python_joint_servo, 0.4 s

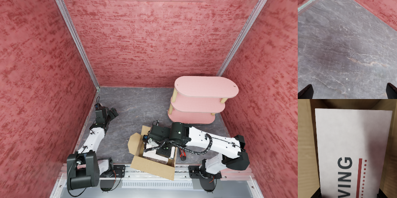R joints 75 90 93 -83 0 -1, 76 -11 215, 4 18 -98, 97 -24 0, 56. L joints 8 69 36 -5 2 -30, 351 347 129, 79 7 -61, 39 -83 40, 96. Camera -128 61 899, 63 0 -78, 1 -100 1
right.servo_j([1.316, 1.567, 1.629, -1.447, -0.005, -0.012])
right.gripper.move(0.056)
left.servo_j([0.137, 1.200, 0.626, -0.090, 0.038, -0.515])
left.gripper.move(0.096)

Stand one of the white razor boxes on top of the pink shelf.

right.servo_j([1.174, 1.214, 1.403, -1.394, 0.038, -0.030])
right.gripper.move(0.052)
